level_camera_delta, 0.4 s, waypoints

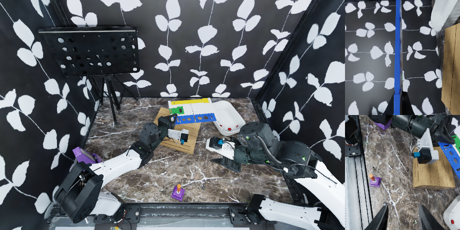R 157 551 264, -63 70 33, 26 -21 94, 45. L 16 604 479, 56 3 83, -3 100 -2, 4. Camera 871, 1 78 63, 100 -1 0

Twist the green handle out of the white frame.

R573477588549473522501 L500500500500500500496
